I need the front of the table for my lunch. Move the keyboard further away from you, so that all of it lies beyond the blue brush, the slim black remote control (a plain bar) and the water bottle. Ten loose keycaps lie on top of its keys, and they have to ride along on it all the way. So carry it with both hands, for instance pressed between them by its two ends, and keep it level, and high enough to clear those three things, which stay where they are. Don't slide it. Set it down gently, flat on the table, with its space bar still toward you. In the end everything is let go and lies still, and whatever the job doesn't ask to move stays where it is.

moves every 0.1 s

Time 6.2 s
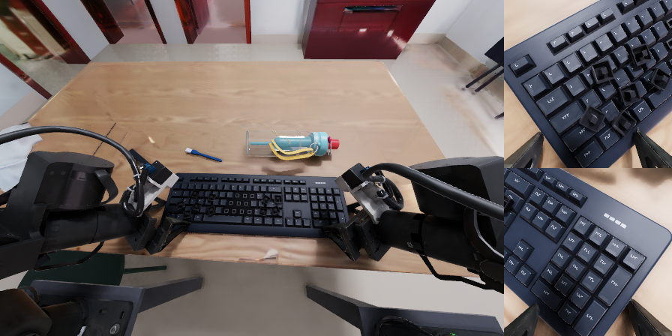C559 R545596274462586535583515553087 L452597277543584533576486437087

R466477496500487515500 L534474494499513485500
R464470501502487515500 L537466499501514484500
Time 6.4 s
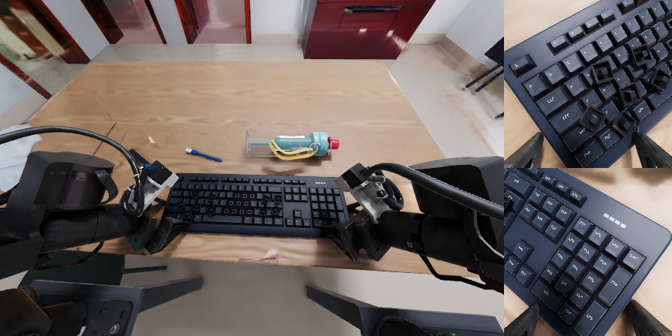C559 R545595274462586534584516553087 L452597277543584532576486437087

R464464504504486515500 L538461501502514483500
R463459507506486516500 L539455505505514483500
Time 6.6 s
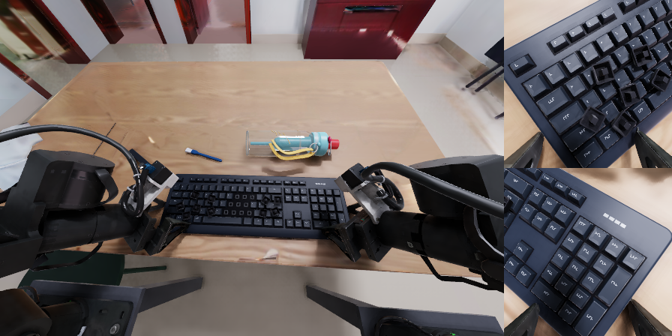C559 R545595273462587533584516552087 L452597276542585531576485437087

R464456508507486516500 L539452505506514482500
R464454508507486516500 L538451505506514482500
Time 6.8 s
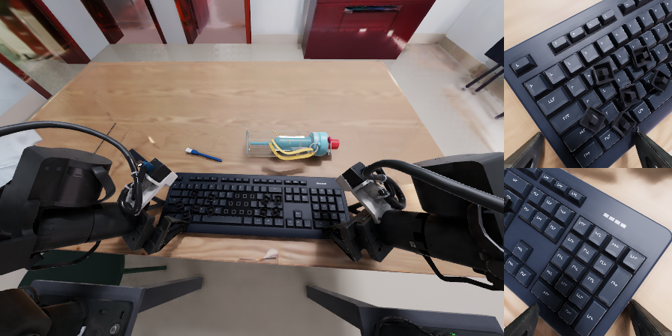C559 R545594273463587533584517552087 L452595276542585532577485437087

R464452507507485516500 L538451503505515483500
R464452507507485516500 L537451502505515483500
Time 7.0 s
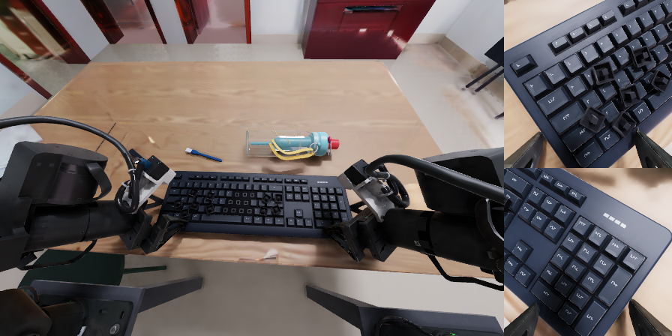C559 R545592273463587532584517552087 L452593276542585532577485438087

R464451507508485516500 L537450502505515483500
R464451506508485516500 L537450501505515483500
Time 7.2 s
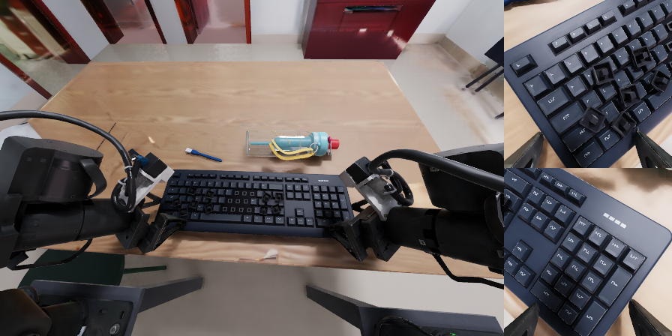C559 R545591273463587532584517552087 L452591276542585532577485438087

R464454506508485516500 L537454501505515483500
R464459506508485516500 L537458501505515483500
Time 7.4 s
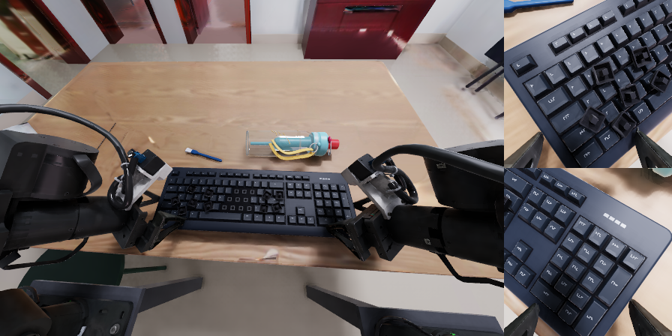C559 R545589273463587533584516552087 L452589277542585532577485438087

R464462505507485516500 L536462500505515483500
R464463505507485516500 L536463500505515483500
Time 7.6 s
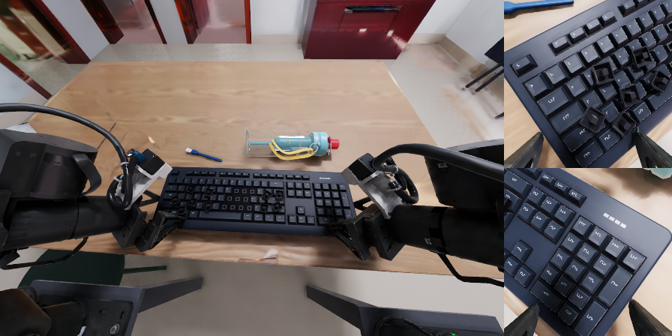C559 R545588273463587533584516551087 L452589277543585532577485438087

R463463505507485516500 L536463500505515483500
R463463505507485516500 L536464499504515483500
R464463505507485516500 L536464499504515483500
R464463505507485516500 L536464499504515483500
R463457503506485517500 L537457499503516483500
R462450502504485517500 L537451498502517483500
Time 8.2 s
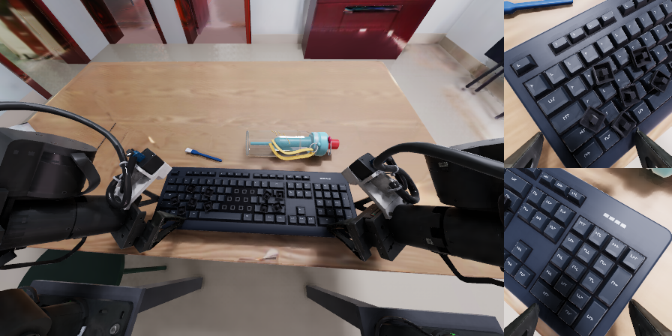C559 R545588273463587532584517551087 L452588277543585531577484438087

R464437505505484517500 L539438501503517483500
R465427509507484518500 L540430504504517482500
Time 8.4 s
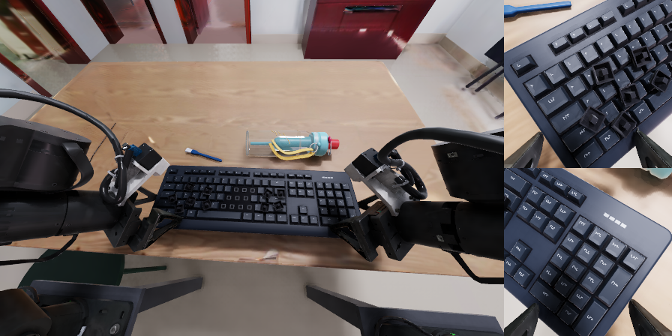C559 R545583273464588530585518550087 L453584277542586529576484438087

R465435510509484519500 L540438504505517482500
R466435519510483519500 L544437513505518481500
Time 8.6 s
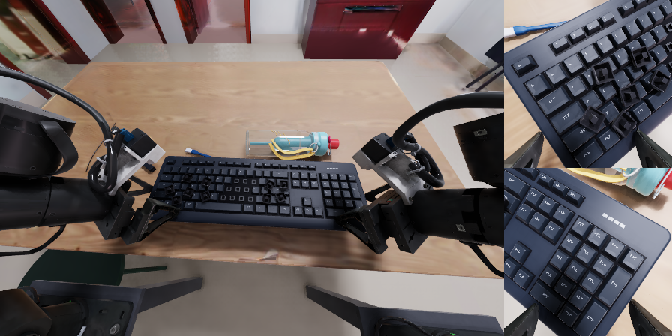C559 R546578275464588532585517549087 L454578279543585531576484437087

R467434524507481519500 L547436518502518482500
R466441521507481519500 L545443514503518482500
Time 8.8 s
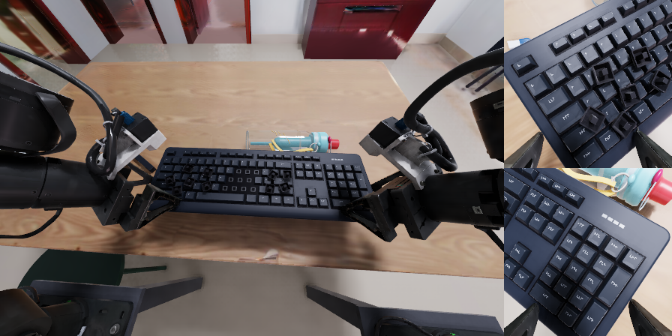C559 R547574277465588531586517548087 L455575282542586529576484438087

R465446525508480520500 L546447518504518481500
R465451526507479520500 L547452520503519482500
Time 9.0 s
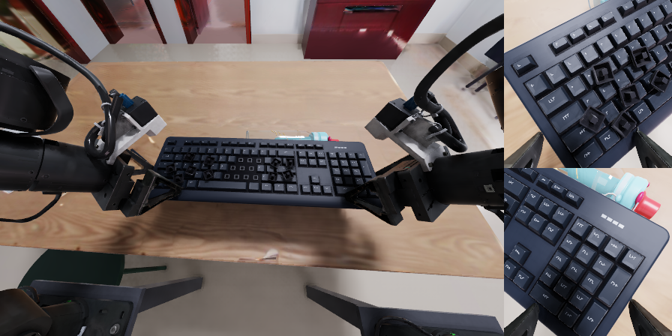C559 R548570282465588533586517548087 L456571286543585531576484438087

R466452529507480520500 L549452523502519482500
R466454531508480520500 L551454525503520482500
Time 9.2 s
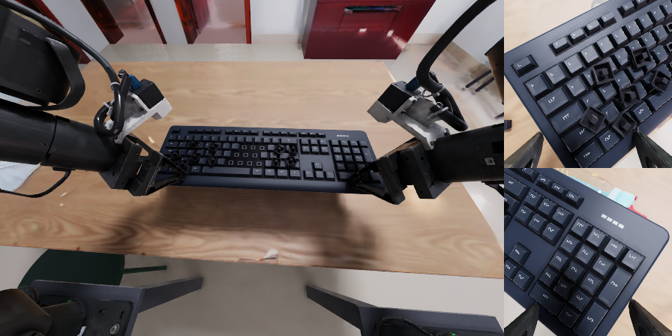C559 R550567289465588533586517548087 L458568293543585530576484437087

R465458532508480520500 L553458526504520481500
R465461533508479519500 L553461526504520481500
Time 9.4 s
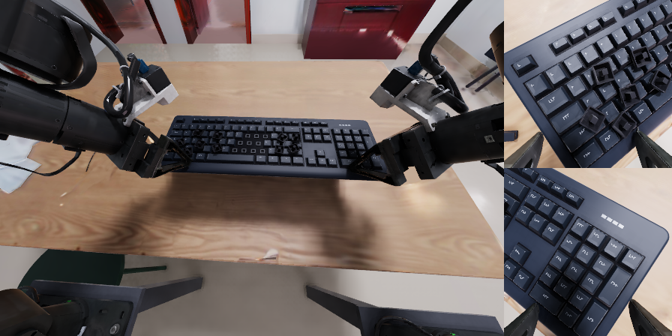C559 R552566295465588533586517548087 L460567299543585530576484437087

R464464534508479519500 L555463527504521481500
R464464536508480520500 L557463530504521481500
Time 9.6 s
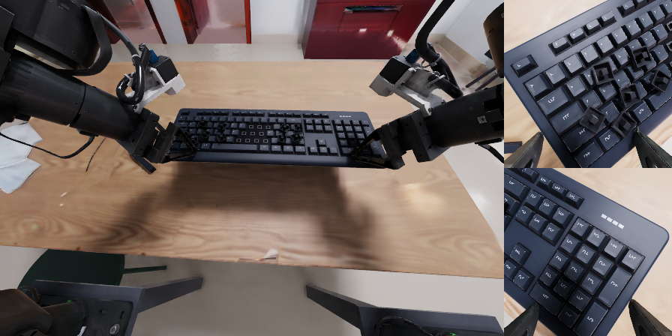C559 R554565301465588533586517548087 L462566305543585530576484437087

R462466534508480520500 L557464529505521481500
R462467535508480519500 L558466528504521481500
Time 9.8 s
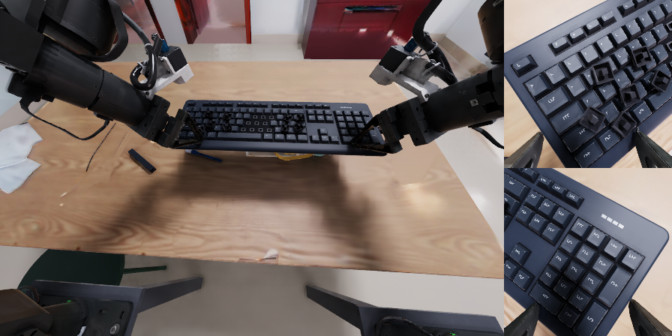C559 R556565307465588533586516548087 L464566312543585530576484437087

R462468537508480519500 L558466529504521482500
R461468535508480519500 L557467525503520482500
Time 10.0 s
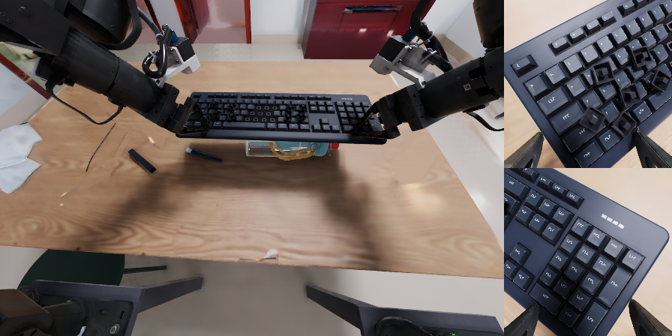C559 R558564314465587534587516548087 L466566319543585530575484436087

R460470534507480519500 L557468524503520483500
R460470536507481519500 L558469524503520483500
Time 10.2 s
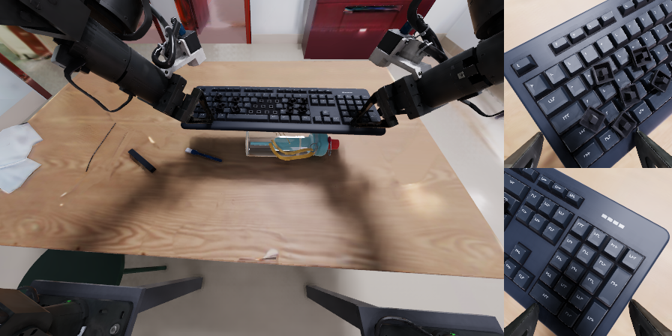C559 R560564320465588533587516548087 L468565325543585530575484436087

R460470535508481518500 L558469523503520483500
R459473535508481518500 L558472523503520483500
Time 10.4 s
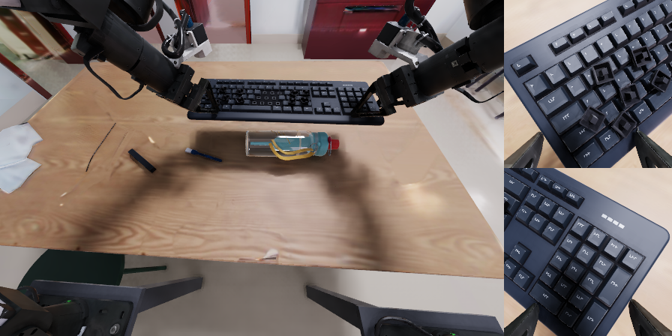C559 R562564326465588534587516547087 L470565332543585530575484436087

R459476537507481518500 L559475524503520483500
R459477535508482518500 L559476521503519484500
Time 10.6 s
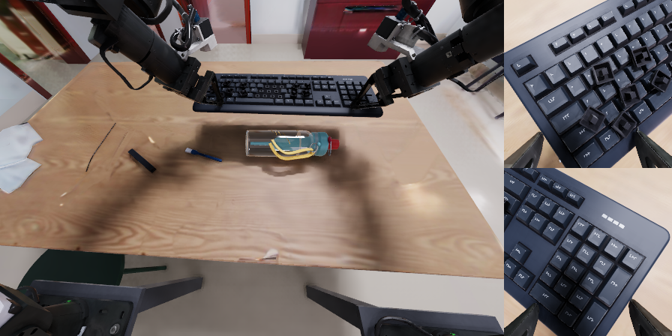C559 R564564333465587534587516547087 L472566339544585530575484436087

R458486533508482517500 L558484518503519484500
R457492532508482517500 L558490517503519484500
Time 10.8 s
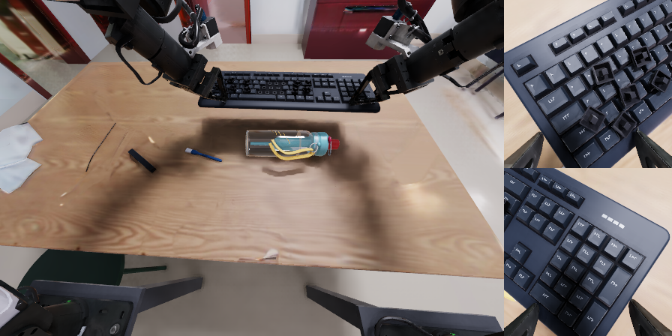C559 R565566336465587534587516547087 L473567343544585530575484435087

R457494533508482516500 L558493516503519484500
R456502529508482516500 L556500512504518485500
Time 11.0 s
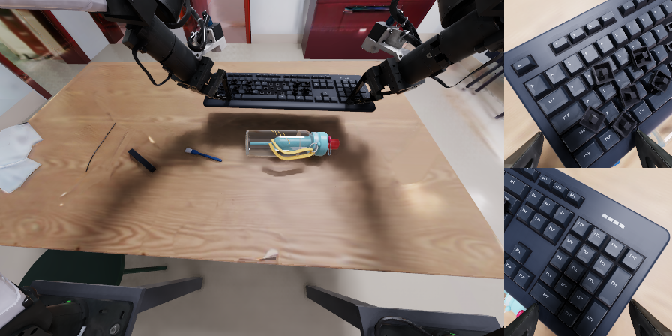C559 R567571343465587534587516547087 L475572349544585530575484435087

R455507525508482516500 L555504508504518485500
R454508520508482516500 L554503505504518485500
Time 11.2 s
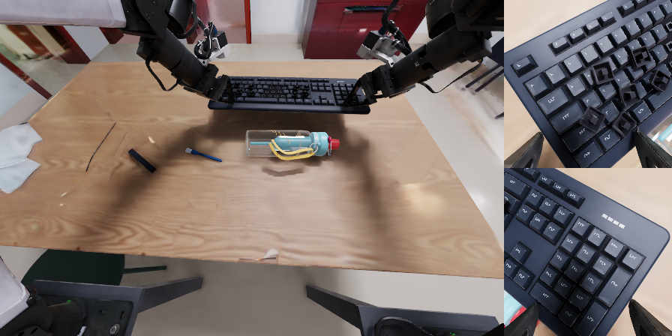C559 R568576346465587534587516547087 L476577352544585530575484435087

R451512511506482516500 L552508496502518486500
R448513504505482517500 L550511488501518486500
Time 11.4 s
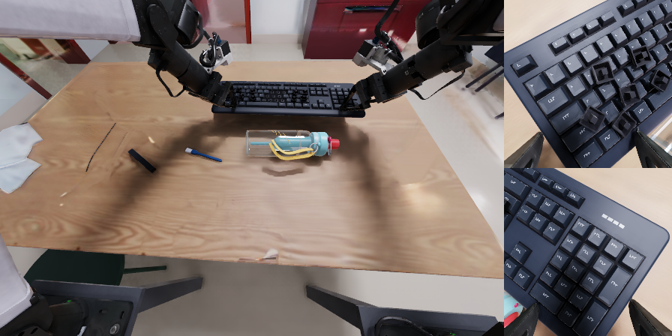C559 R569580349465587536587515547087 L477581355544584531575485435087

R446516496503482517500 L549513482499519486500
R444512491501482517500 L547510477498519487500
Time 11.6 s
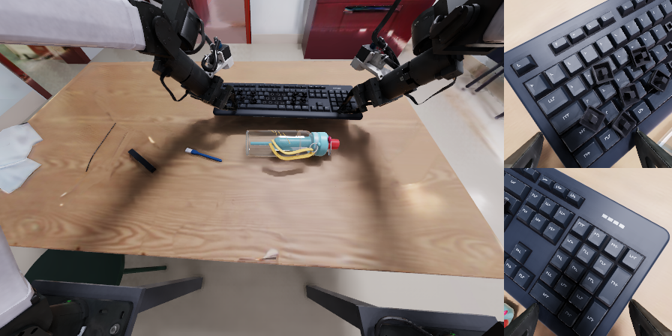C559 R569584349465587536587515548087 L477585355544584531574485435087

R443512491501482517500 L549510476497519486500
R442508494503481518500 L551506477499519485500
